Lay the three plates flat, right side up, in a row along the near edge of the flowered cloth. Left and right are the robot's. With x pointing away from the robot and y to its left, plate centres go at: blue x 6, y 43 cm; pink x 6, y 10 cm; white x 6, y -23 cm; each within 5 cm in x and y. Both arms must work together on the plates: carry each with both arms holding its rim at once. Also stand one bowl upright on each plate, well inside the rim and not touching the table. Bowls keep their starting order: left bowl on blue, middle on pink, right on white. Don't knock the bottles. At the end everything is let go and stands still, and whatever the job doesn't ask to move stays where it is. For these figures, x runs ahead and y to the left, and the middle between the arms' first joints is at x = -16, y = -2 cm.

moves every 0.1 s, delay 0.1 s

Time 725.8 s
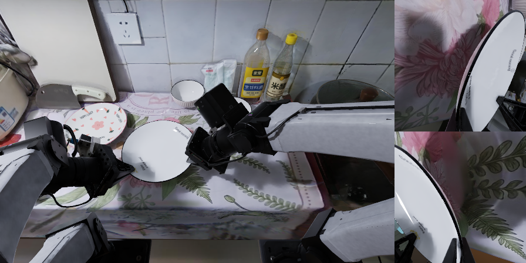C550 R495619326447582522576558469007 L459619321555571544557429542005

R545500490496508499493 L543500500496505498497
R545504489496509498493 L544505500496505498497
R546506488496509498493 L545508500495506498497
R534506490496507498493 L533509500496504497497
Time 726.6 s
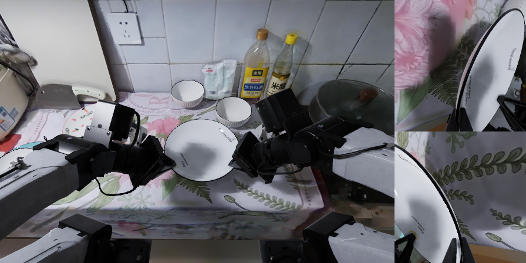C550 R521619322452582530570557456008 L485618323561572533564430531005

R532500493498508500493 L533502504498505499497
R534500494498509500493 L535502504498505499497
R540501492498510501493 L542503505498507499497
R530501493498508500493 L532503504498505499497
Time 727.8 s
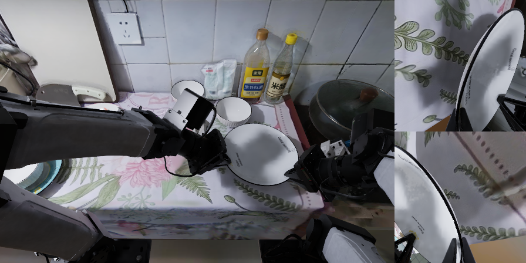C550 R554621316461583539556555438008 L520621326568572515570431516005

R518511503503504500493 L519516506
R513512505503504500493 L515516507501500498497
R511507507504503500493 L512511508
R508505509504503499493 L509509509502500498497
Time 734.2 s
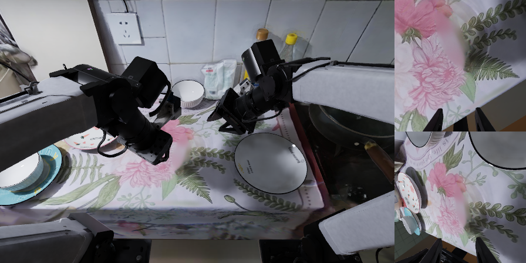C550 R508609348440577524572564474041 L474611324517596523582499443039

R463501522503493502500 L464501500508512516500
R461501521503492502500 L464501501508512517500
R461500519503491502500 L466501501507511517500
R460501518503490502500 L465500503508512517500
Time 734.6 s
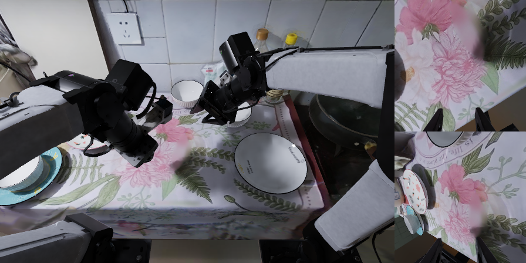C550 R496608355438575520573566482041 L464611325507595530575515435039

R459501518503490502500 L464500504508512517500
R461502515502490502500 L466500505508511516500
R459503514502490502500 L467499507509512516500
R459505512501490502500 L467498510510513516500
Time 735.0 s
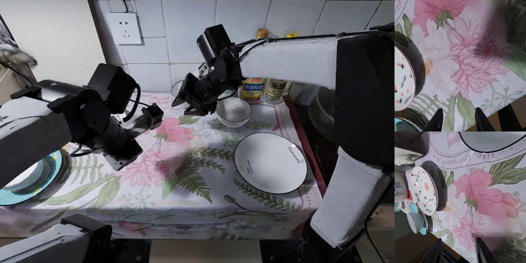C550 R483607361434573517573568491041 L454611325497594535565528429039

R461506510500491501500 L469498510509512515500
R460508508499490500500 L469496512510513515500
R460508507499490500500 L468496514510514515500
R462509505499491500500 L470496514510513515500
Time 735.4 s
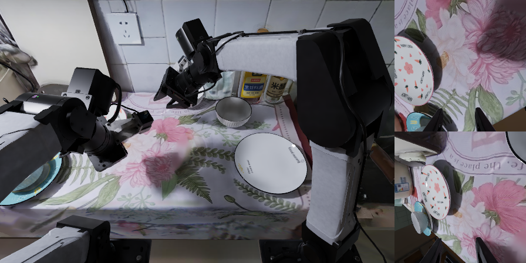C550 R470606367431571513572570500041 L444612328490590543553541426039

R462511503499491499500 L470496516510514515500
R460513503498491499500 L470497518510515516500
R462513503498491499500 L471497517510514514500
R464522502498492499500 L472500519510515514500
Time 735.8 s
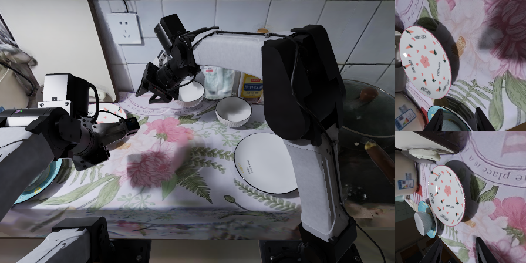C550 R457605370429569509570571509041 L433612331482585550538553424039

R470529499497492498500 L475502520511516513500
R473532500497493498500 L477504520511515512500
R480529498497494498500 L485501518510513510500
R487527497497496498500 L491502517509512508500
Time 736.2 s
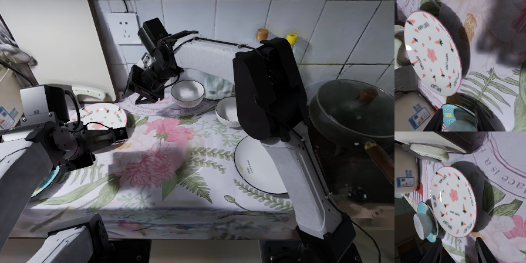C550 R447610372428569504569571514041 L423616333478580556524560424039

R492525495498496499500 L496504514508510507500
R494523496498497499500 L497507511507507506500
R494523497498497500500 L498507509506506505500
R493524497499497500500 L497504509506504504500
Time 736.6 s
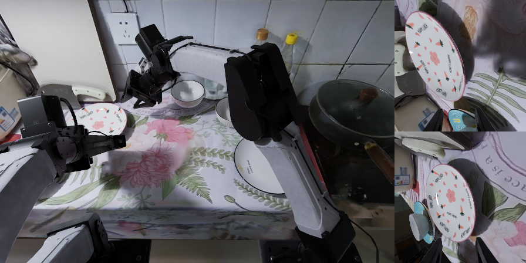C550 R446613372428570502569571515041 L421618336478576561514564425039

R493524498499497500500 L496503508506503503500
R493524497499497500500 L497503507506503503500
R494525497498497499500 L497504506505503502500
R494524496498497499500 L498503506505503502500
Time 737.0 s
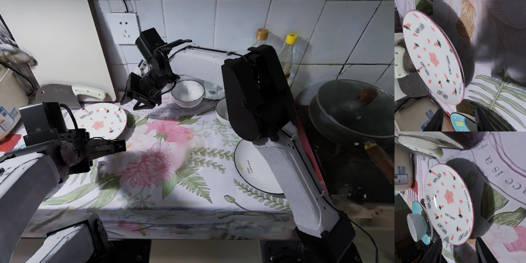C550 R445616372428569501569571517041 L420621337477573564508567426039

R494521496 L499500505504502501500
R494515497 L501498505504501501500
R494511497 L501497504503500500500
R495511497 L501498503
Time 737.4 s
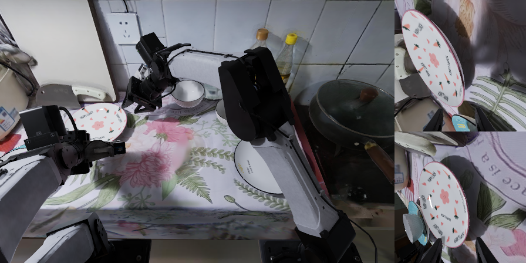C550 R445619372429570500569570517041 L419622338477572566505568427039

R495512497 L501499502
R496511497 L501499502
R497508498
R498502500
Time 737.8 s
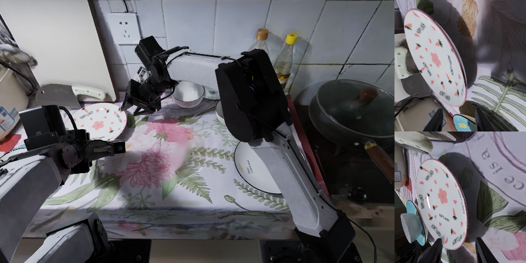C550 R444621371429570498569570517041 L419622338477571566505569428039

R499498501
R500498501
hold
hold
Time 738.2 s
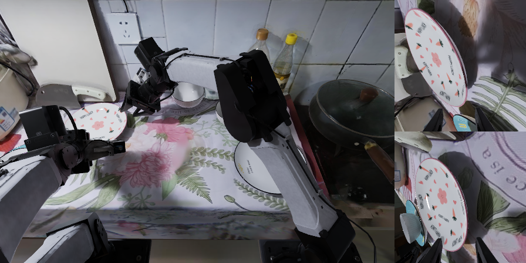C550 R443621371429570498569570517041 L419622338477571567506569428039

hold
R500507501 L500508500
R500515501 L500515501
R497521500 L499520504
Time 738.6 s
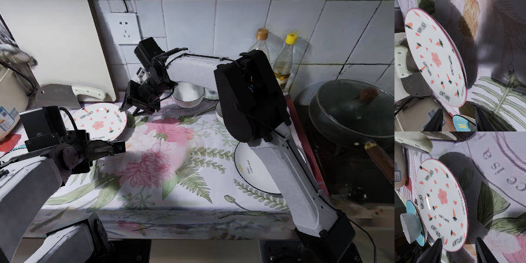C550 R443621372428570499568571518041 L419623338477571567506570429039

R497529499 L497518508
R494530497 L495511513503500501500
R491526496 L495506516504501501500
R491519496 L495499518505501502500
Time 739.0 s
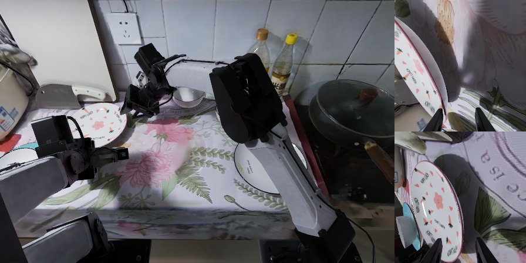C550 R442625372428569499568571519041 L419631338478574564507567426039

R491512498 L496498517504501501500
R492506501 L496497514504500501500
R494502504 L496496512503500501500
R497502504500503500487 L497496509502500501490
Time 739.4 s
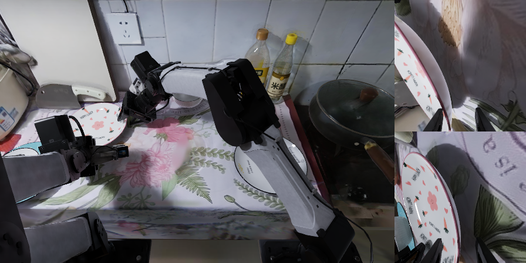C550 R439630370428569497568571519041 L418633342477572566507569428039

R499504503500503499487 L498496506501500501490
R500505502500503499492 L499495505501500501494
R501506501499502498500 L499495506
R502506500499502498500 L498495505
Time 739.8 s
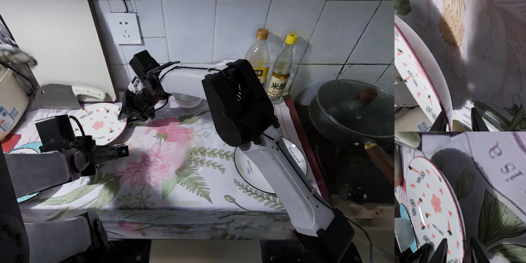C550 R438629371427569498567572519029 L418633342477572566507569428029

R502507500 L498495505
R502506500499502498472 L498495504501500501472
R502505499499501499472 L498497502501500501472
R501505499499500499489 L499500500500500501490
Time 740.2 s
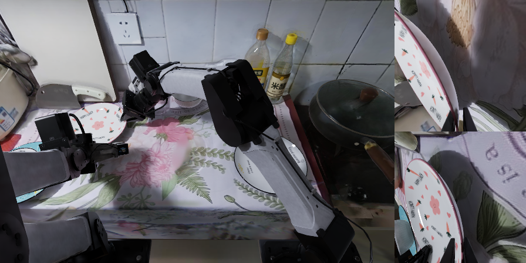C550 R438630372428569499568571517008 L418632344477570567507570429007

R500502498 L500502498
R500502498 L500502498
R500502498 L500502498
R501497498 L500497498
R501493497 L500492498
R505482492 L505482492
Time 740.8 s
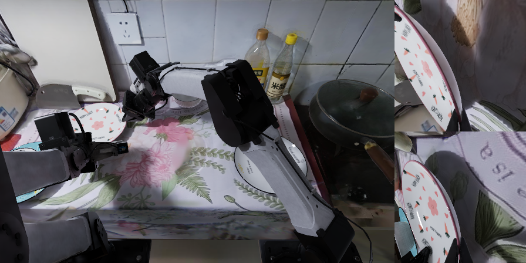C550 R438630372428570499569571515004 L417631344477570568507571430004

R509471487 L508471488
R510471490503499500497 L508474491
R508472499506500500497 L506477501503503500498
R505475507507500501497 L502480509505503501498
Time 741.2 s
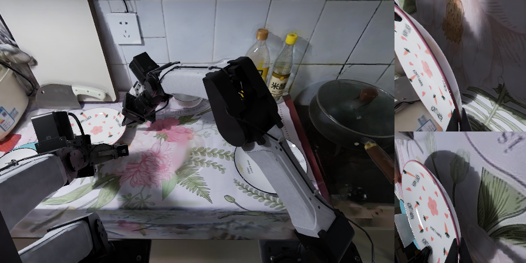C550 R439629366429570494569571512004 L419629338476574563510566426004

R503476509508500501496 L500482512505503502498
R502476510508500502497 L500481512506503502498
R502475510509500502496 L499481513507503503498
R501476510509500502496 L499482512507503503498
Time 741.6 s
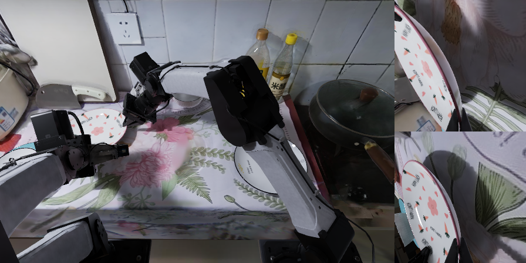C550 R440629366429571493570571511004 L420628338477575562510565425004

R501479508508499502496 L499484511506502502498
R500485506506499501496 L499490507504501502498
R499493502504498501496 L499496504
R498498500503497501496 L498500501
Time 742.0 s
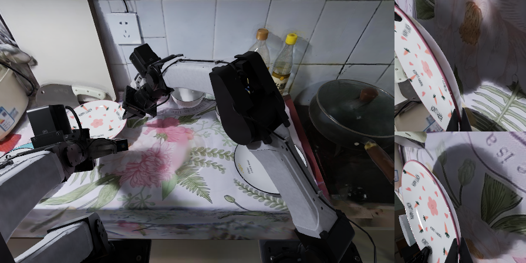C550 R441624368429570498569571514004 L420624341478571566508569428004

R498499499502498501496 L498500500
R498499499 L498500500
R498500499
R498500499
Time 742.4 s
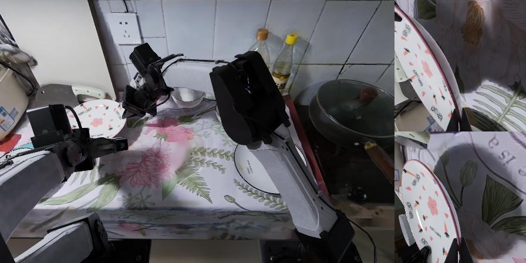C550 R441623368428570499569571516004 L420624341478571567507570429004

R499501498
R499501498
R499501498
R499501498 L500502499
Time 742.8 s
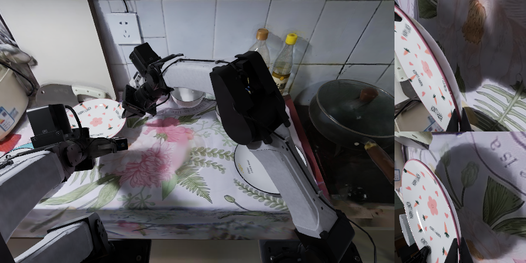C550 R440623369428569499568571516004 L420624341477571567507570429004

R500501498 L500502499
R507496495 L508497494
R515490491 L515492490
R526488483 L526491482
R532489478 L532491476
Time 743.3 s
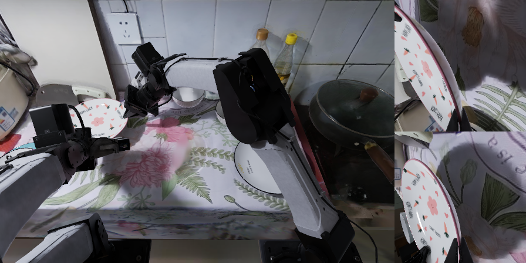C550 R443621367428569500568571517005 L422622340477570568506570429004

R534495476 L533496473
R533503473497499498496 L533504470497499499498
R533510471496499498496 L533509468495498498498
R534513470495499498496 L533512466495498498498
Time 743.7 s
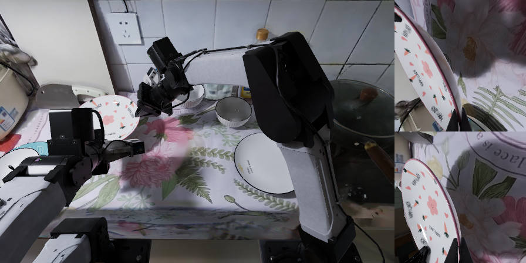C550 R455616362427569503568571519005 L434617335477567570504573432004

R533513470495499498496 L533511467495497499498
R532510471496498499496 L531509467496496499498
R525509476497498500496 L524506472497496500498
R524507476497498500496 L523503473497495500498
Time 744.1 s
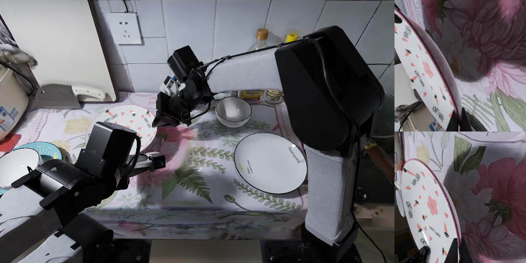C550 R468618353429571502570570517005 L447619326480568570504572431004

R525504476497498501496 L524500473497495501498
R519503480498498502496 L518499478498495501498
R519503479 L518500477499495501498
R519503478499498502496 L519501475499495501498
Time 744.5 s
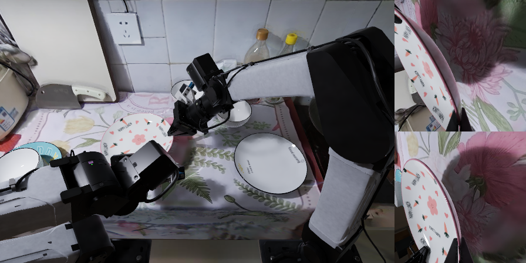C550 R479619347430571500571569516005 L458620320481570569504570429004

R518502480499498502496 L517500477499495502498
R518504482500498503496 L517502479501495502498
R514506484501498503496 L513505481501495503498
R512507484501499503496 L511506482501496503498
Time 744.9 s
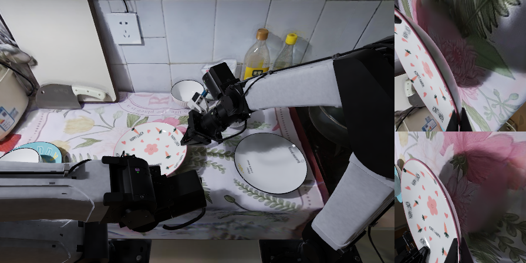C550 R487621341431572499571569515005 L467622314481572567505569428004

R506508490501499504496 L505508488501496504498
R500509494501498504496 L500508492502496504498
R497509497501498504496 L496508495502496504498
R495507498500499504496 L495506497502496504498
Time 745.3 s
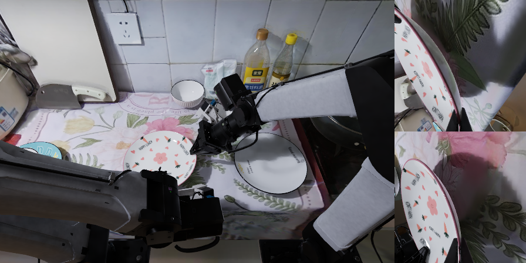C550 R494626336431572499571568516005 L473626309481572567506569428004

R493507500500499504496 L493505499502497504498
R492507501500499504496 L491505500502497504498
R491507501499499504496 L489505500502498505498
R490508501498500504496 L488506500502498505498
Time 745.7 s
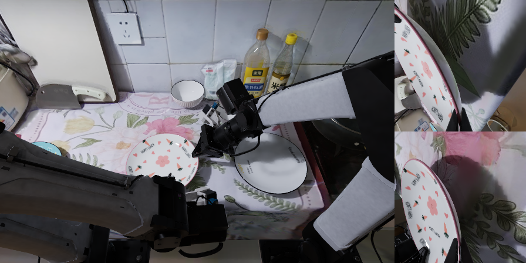C550 R495628336431572500571568517005 L475629308481572567508569428004

R490508501498500504496 L487506500501498505498
R490508501498500504496 L487506501501498505498
R490508501498500504496 L486506501501498505498
R489507502498500504496 L486504501502499506498
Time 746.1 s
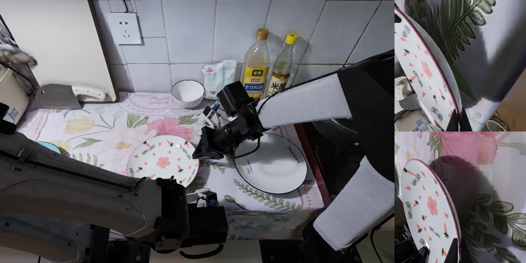C550 R495630335431572500571568518005 L475631308481572567508569428004

R489505502498500504496 L486502501502499506498
R489504501497500504530 L486502501501498506532
R490504501497500503530 L486502501501499506532
R492505500494502503521 L484501500502498506521
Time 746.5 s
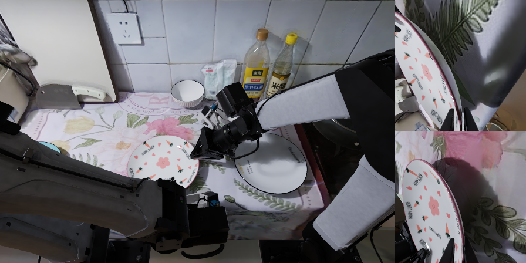C550 R494629336430571502569568525022 L477631308483572567509569428024

R498508498488506501500 L478501500502496509500
R500508496486507501500 L477500500501496509500
R500504497487507501500 L477500500501496509500
R500500498489507501500 L480499500501497507500
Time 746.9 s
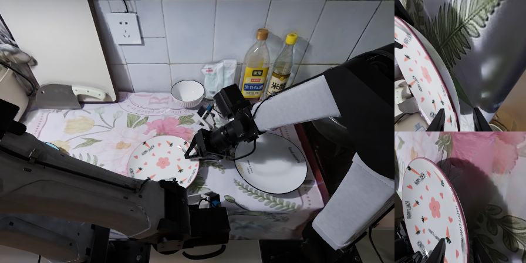C550 R492631336429570500567569527033 L476632308482572567508569428034

R500499499492506500500 L485499500501498505500
R501500499493505500500 L491499500501499504500
R502501499495504499500 L496498500
R502501499497503499500
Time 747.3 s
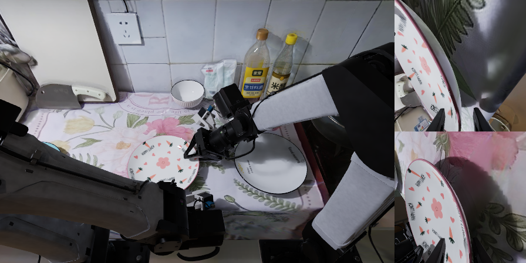C550 R492631336428569499568571520033 L472632308477570568506570429034

hold
hold
L502500500
L502500500
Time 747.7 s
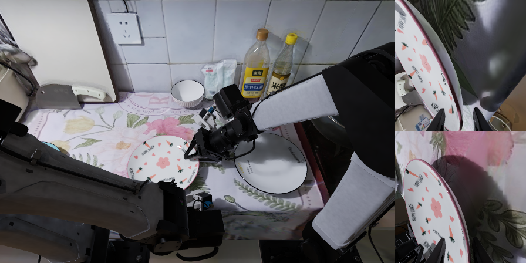C550 R492631335428569498568571517033 L472631308476570568506571429034

L502500500
L502500500
L502500500
L502500500
L502500500
R508493500 L504492495
R516485500 L506483490
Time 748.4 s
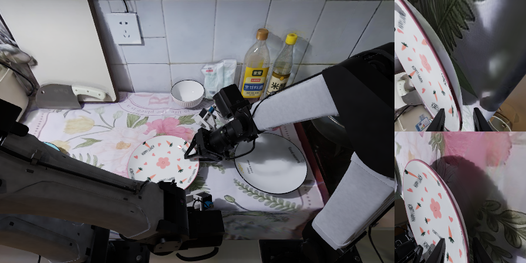C550 R492631336429570498569571516033 L472631308476570568506571429034

R519466499500502499500 L505463490498501499500
R517450498499503498500 L500447492496501500500
R515446500496508496520 L492438502493504501520
R517452502493514493520 L487436511489507504520
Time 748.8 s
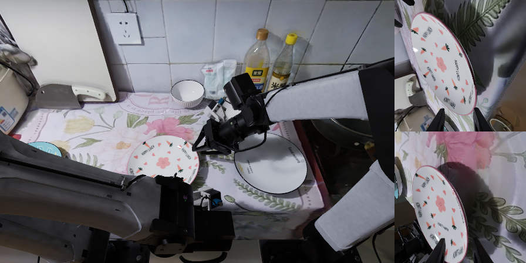C550 R498621338429571502570570514038 L477619307483571569507570429039

R525473501489519490512 L481457524488510507511
R531487503486522488500 L482476531487513509500
R525496501488518490500 L489495522489514509500
R523498504490517491500 L502501525489517505500
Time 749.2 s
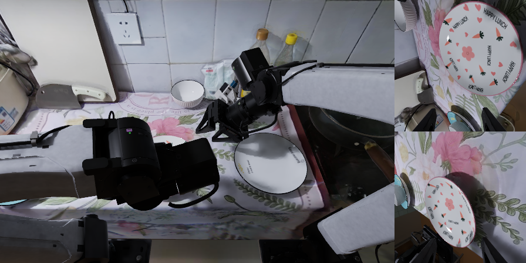C550 R504611340436576509577564499054 L470605315482575563505565424054

R522498505492517491500 L510501531489518501500
R521496507494516492500 L511499535490516497500
R521495509495516493500 L517497539491518495500
R521495509495516493500 L521497542491520494500
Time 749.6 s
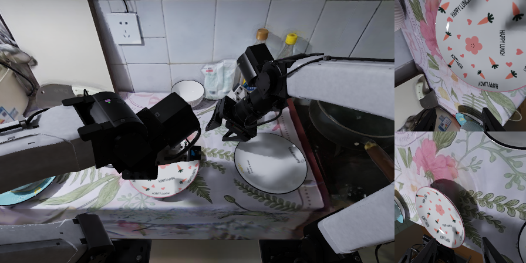C550 R510612342445583512581556482054 L466605324481581555495555417054

R521495510495516493500 L521497547491520494500
R515495508496512495500 L521496535494518493500
R515497507495512494500 L523495536495519492500
R516499507494513494500 L522494538494518492500
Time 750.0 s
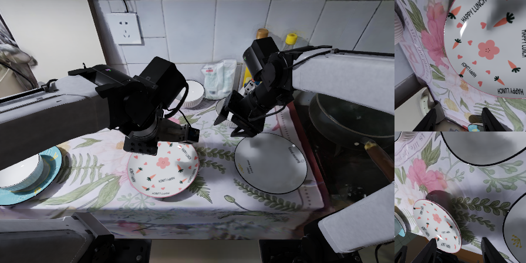C550 R515611345452586516580551469054 L466606336486587547486545412054

R519500509494515493500 L520494548493517493500
R515502507494513494500 L519494537495514493500
R515503507494513494500 L520495535495515493500
R516503509493514493500 L520494536494515493500
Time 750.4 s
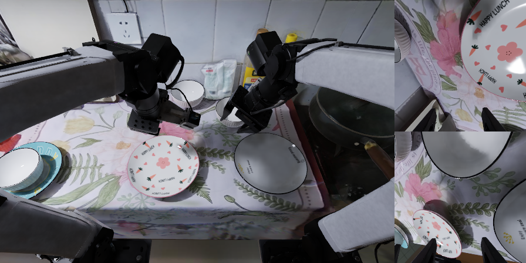C550 R520610348458589518579545458054 L468606348492591540478537410054

R519503512493516492500 L520495544493515493500
R516502509494512494500 L516497531494512494500
R516503508494513494500 L517499527493513494500
R517503509493514493500 L519497529492513494500
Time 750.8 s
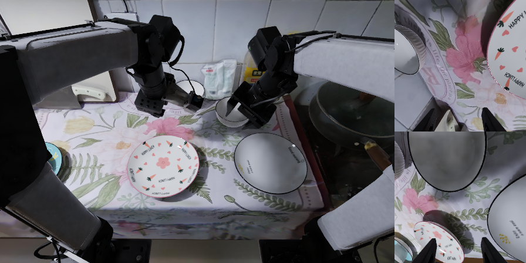C550 R524610351465592519575539447054 L471606361497594535470532410054

R519503513493516492500 L521497539491513494500
R515503510494512493500 L516499528493511495500
R515503510494513493500 L516503523492511495500
R515504511493513493500 L516504520491510495500
